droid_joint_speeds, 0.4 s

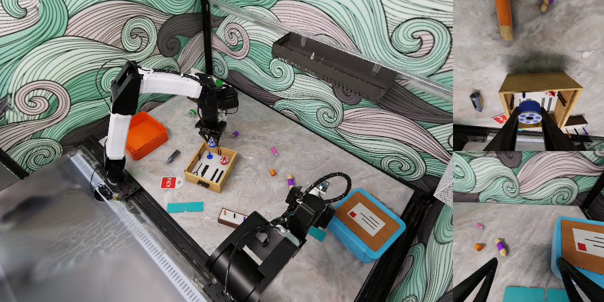R joints -1 84 22 38 -9 -1, 381 -288 114, 91 13 -39, 13 -99 -4, 95. L joints -25 115 93 -69 5 -45, 333 127 99, -4 -8 -100, 33 -94 6, 34. Camera -96 -360 821, 46 44 -77, 69 -72 0

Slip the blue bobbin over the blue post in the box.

[0.00, 0.00, 0.00, 0.00, 0.00, 0.00, 0.00, 0.00, 0.01, -0.09, 0.09, -0.01, -0.01, 0.71]
